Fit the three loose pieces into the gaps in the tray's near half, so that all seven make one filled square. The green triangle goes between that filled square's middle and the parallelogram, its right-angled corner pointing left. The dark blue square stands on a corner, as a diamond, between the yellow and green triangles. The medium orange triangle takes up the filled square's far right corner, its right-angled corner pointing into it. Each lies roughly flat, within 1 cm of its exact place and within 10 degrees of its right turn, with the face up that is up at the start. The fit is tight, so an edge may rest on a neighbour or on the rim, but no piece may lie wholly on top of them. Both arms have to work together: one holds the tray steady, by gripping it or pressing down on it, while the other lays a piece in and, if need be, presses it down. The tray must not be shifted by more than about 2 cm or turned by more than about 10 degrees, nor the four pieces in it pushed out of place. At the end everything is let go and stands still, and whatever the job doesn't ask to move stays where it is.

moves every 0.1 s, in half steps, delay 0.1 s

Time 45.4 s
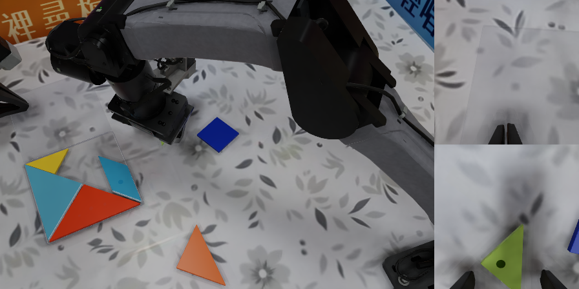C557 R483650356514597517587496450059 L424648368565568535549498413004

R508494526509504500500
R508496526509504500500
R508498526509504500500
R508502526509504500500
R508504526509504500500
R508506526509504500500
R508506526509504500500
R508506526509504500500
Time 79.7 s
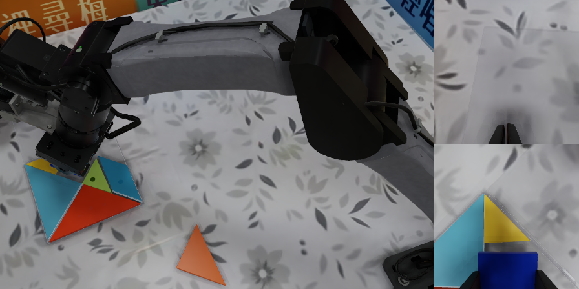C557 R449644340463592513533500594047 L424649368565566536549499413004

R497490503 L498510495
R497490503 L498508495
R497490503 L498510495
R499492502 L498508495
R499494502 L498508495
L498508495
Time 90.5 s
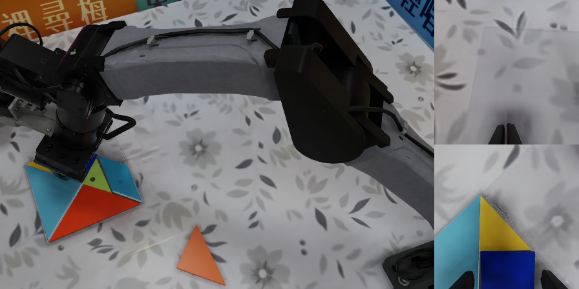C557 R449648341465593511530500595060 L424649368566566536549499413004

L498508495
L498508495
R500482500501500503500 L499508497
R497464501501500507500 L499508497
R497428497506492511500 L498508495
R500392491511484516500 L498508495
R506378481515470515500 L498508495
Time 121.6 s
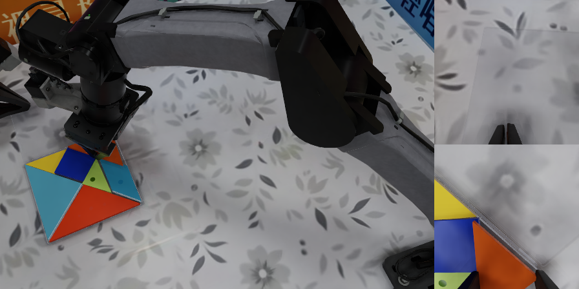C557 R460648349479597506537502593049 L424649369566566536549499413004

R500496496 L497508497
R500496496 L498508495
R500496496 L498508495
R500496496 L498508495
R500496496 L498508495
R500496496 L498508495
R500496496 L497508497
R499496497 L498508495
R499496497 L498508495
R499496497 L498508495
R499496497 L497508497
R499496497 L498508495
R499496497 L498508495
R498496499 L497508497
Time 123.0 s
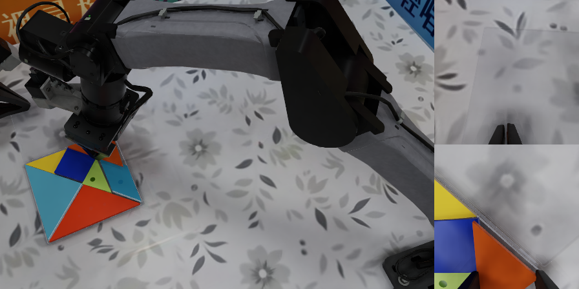C557 R460648348479597506537502593049 L424649369566566536549499413004

R498496499500498500514 L498508495
R498496499500498500514 L497508497
R498496499502498501509 L498508495
R498494504 L497508497
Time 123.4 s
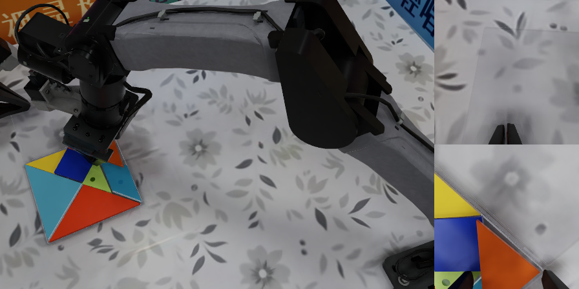C557 R460649347479598506536502593062 L424649369566566536549499413004

R499494508 L497508497
R499492508 L498508495
R499492508 L498508495
R497492507 L497508497
R497492507 L497508497
R497492507 L497508497
R497492507 L498508495
R496492509 L497508497
R497492507 L498508495
R497492507 L498508495
R497492507 L497508497
R497492507 L497508497
R497492507 L497508497
R497492507 L497508497
R497492507 L498508495
R497492507 L498508495
R497492507 L498508495
R497492507 L497508497
R497492507 L498508495
R497492507 L498508495
R497492507 L497508497
R497492507 L498508495
R497492507 L497508497
R497492507 L498508495
R497492507 L498508495
R497492507 L498508495
R497492507 L498508495
R494476508501502507500 L498490495
R491458509502502510500 L498470495
R491426509504502515500 L498434495
R491394509508500521500 L498396495
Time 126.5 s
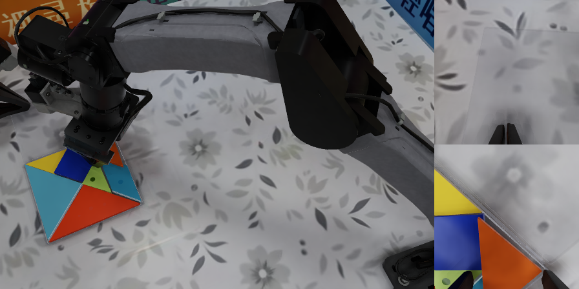C557 R460648347479598507536502593062 L424649368566567535549498413004

R508376501509500524500 L498362495
R528376495510500522500 L498332499505500502500
R523416497508502517500 L501352498508500501500
R521444498507502514500 L503354488510500502500
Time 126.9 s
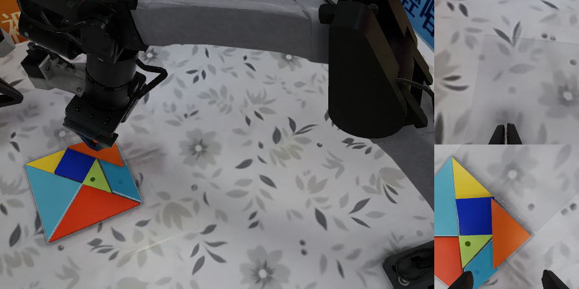C557 R465631345472596509536502593062 L424639368566569532549493413004

R521470498506502511500 L504362480512500503500
R530482496506502507500 L504366480512500503500
R514474502508502512500 L501376487516500503500
R501464507509502515500 L500386485518500504500
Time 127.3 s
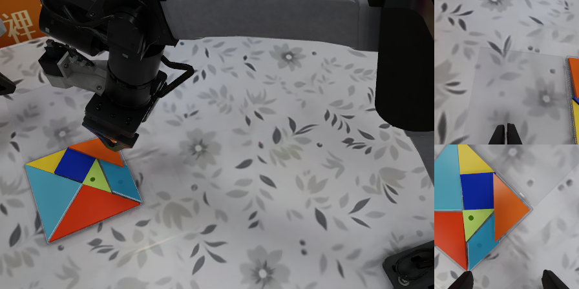C557 R472630342474596508536502593062 L425632365566569530549490414004

R499466508511502516500 L500398480518500504500
R501472507510502513500 L503404477516502503500
R501478507508502512500 L505412474514502502500
R497476507508502512500 L504420471514500502500
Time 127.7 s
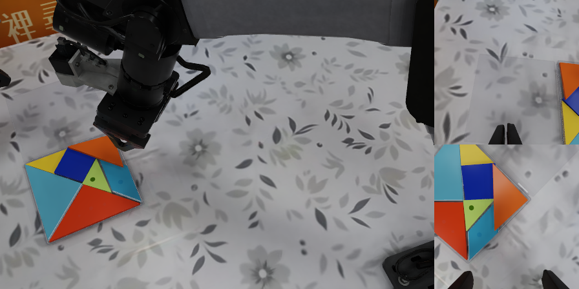C557 R475628341472596510536501593062 L425627363566569531549492413004

R490478509508502512500 L502426477513500501500
R491478509508502512500 L501426478514500502500
R492478508508502512500 L497428481516500503500
R497478507506502511500 L499430478516500503500
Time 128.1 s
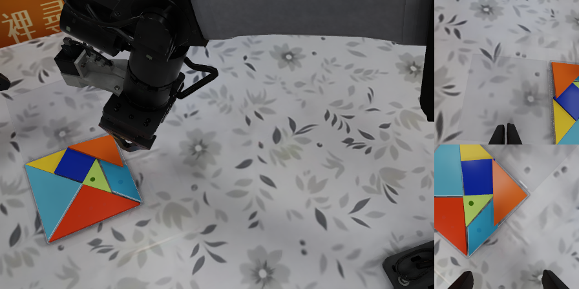C557 R477628341472595510536501593062 L426627361566569529548490413004

R491478509506502511500 L499430482516500503540
R487478510508502512500 L498430490518500504540
R484480511506502511500 L496430494518500504537
R484482511506502511500 L495430496518500504517
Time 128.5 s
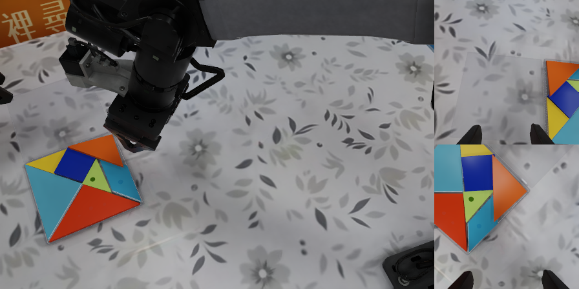C557 R478628341472595510536501593062 L427627359566569529548490413051

R483480510506502511500 L495430496518500504509
R483480510506502511500 L495430496518498504500
R484480511506502511500 L495430496518498504500
R484480511506502511500 L497430497518498504500
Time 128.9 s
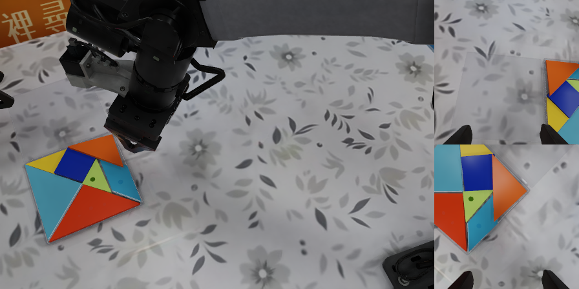C557 R478628341471595510536501593062 L427627358567569529548490413060

R484480511506502511500 L496430500518498504500
R484480511506502511500 L494430499518498504500
R484480511506502511500 L494430499518498504500
R485482509505502509500 L496430500518498504500
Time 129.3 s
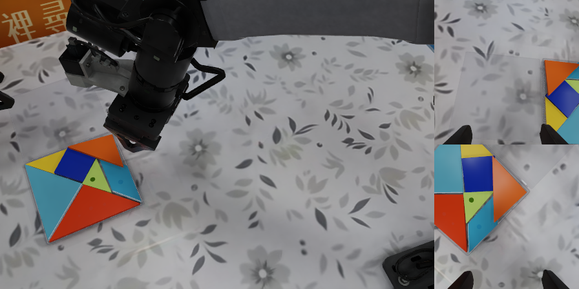C557 R477627341470595511536501593062 L427627358567569529548490413060

R490488509504502506500 L496430500518498504500
R493496506 L496430500518498504500
R494498504 L494430499518498504500
R496498505 L494430499518498504500
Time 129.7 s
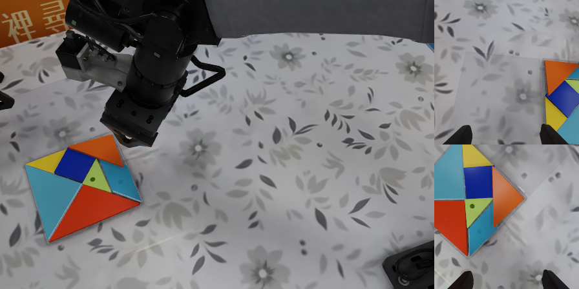C557 R476625342468594513536500593062 L427626358566569529548490413060

R497498503 L496434500516500503500
R497498503 L497444501514500502500
R497498503 L497448501514500502500
R497498503 L499448502513500501500
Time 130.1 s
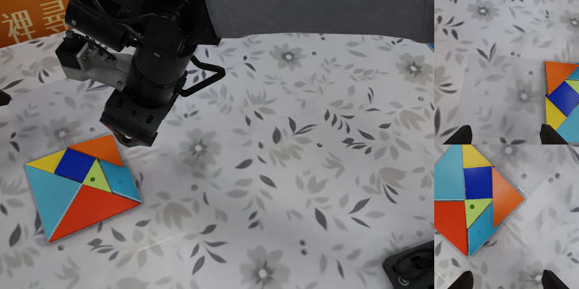C557 R476625342467594513536500593062 L426624358566569530549492413060

R497498503 L499448502513500501500
R497498503 L499448502513500501500
R497498503 L497448501514500502500
R497498503 L497448501514500502500
R497498503 L499450502513500501500
L500454500511500500500
L500456500511500500500
L500456500511500500500
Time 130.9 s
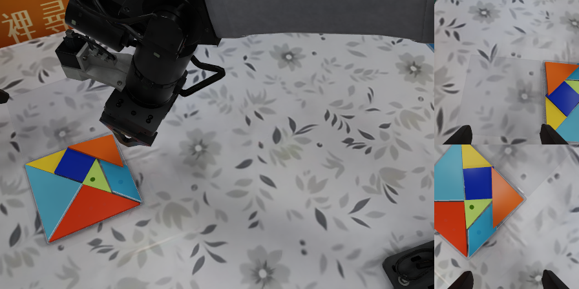C557 R476625342467594513537500593062 L426623358565569531549493413060

L500458500511500500500
L500458500511500500500
L500458500511500500500
L500458500511500500500
L500456500511500500500
L502462501511500500500
L502472501507500499500
L503484503
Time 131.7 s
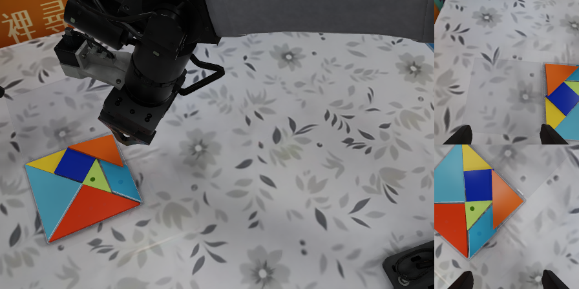C557 R476625342467593513537500593062 L426619358564569534549497413060

L503488503
L503488503
L503488503
L503488503
L503488503
L501490503
L501492503
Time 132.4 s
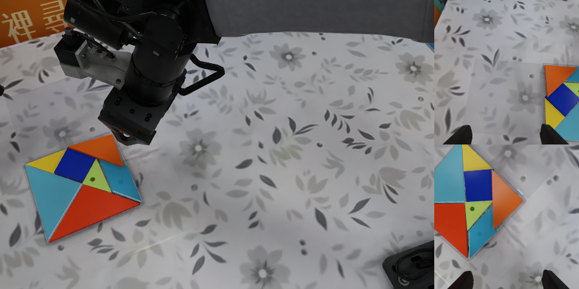C557 R475625342467593513537500593062 L426619358565568534549497413060

L501494503
L499496502
L500496500
L499496502
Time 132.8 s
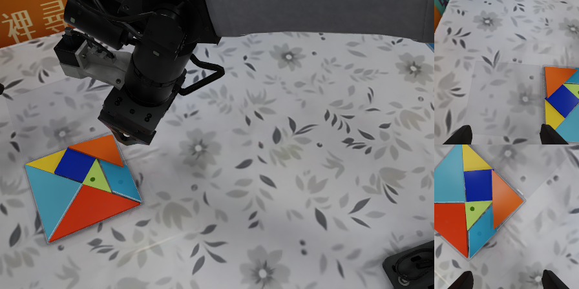C557 R475625342467593513537500593062 L426618358565568534549497413060

L499496502
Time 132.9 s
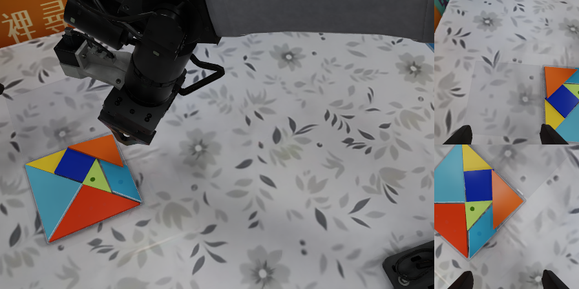C557 R475625342467593513537500593062 L426618358565568534549497413060

done
